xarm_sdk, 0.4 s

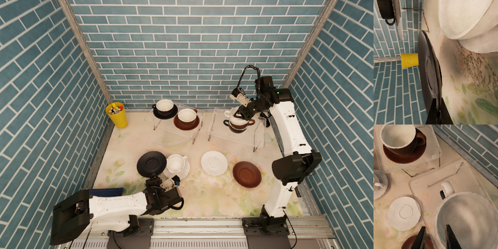R 434 -198 302, 42 41 -81, 72 -70 2, 27. L 203 212 110, 89 26 -38, -35 -16 -92, 3. Camera -132 57 892, 65 -1 -76, -1 -100 0
right.set_servo_cartesian([434.3, -197.6, 302.3, 178.5, -36.0, 46.6])
right.set_gripper_position(243)
left.set_servo_cartesian([202.6, 212.1, 110.2, -112.5, -2.9, -72.8])
left.set_gripper_position(28)

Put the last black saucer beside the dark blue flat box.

right.set_servo_cartesian([435.8, -198.4, 301.5, 178.5, -35.8, 46.7])
right.set_gripper_position(249)
left.set_servo_cartesian([203.5, 252.9, 80.5, -107.4, -3.3, -62.3])
left.set_gripper_position(0)
